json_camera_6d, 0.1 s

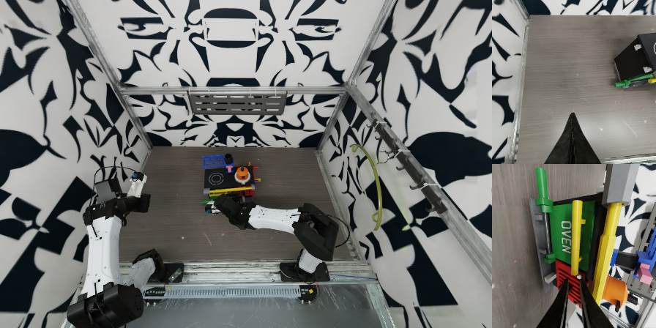R -75 153 851, -20 -25 95, -9 -96 -28, 17. L -412 145 755, 4 1 100, 100 8 -5, 0. Camera 891, 1 -63 -77
{"right": {"position": [-0.075, 0.153, 0.851], "rotation": [-0.975, 0.143, -0.172, -0.091, -0.957, -0.277], "gripper": 0.017}, "left": {"position": [-0.412, 0.145, 0.755], "rotation": [0.078, -0.997, 0.008, 0.996, 0.078, -0.045], "gripper": 0.000}}

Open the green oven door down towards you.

{"right": {"position": [-0.079, 0.149, 0.860], "rotation": [-0.973, 0.143, -0.184, -0.087, -0.954, -0.285], "gripper": 0.015}, "left": {"position": [-0.412, 0.145, 0.755], "rotation": [0.078, -0.997, 0.010, 0.996, 0.077, -0.046], "gripper": 0.000}}
